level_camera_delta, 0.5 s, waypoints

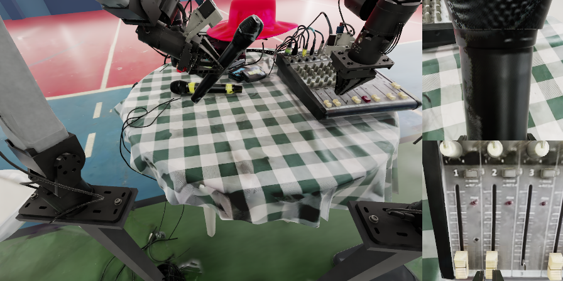R 306 247 431, -2 98 21, 99 0 10, 7. L 10 190 473, 88 47 -10, -11 -1 -99, 36. Camera 338, -3 68 73, 100 5 0

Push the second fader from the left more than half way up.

R501512495498500500499 L501468496495511472464
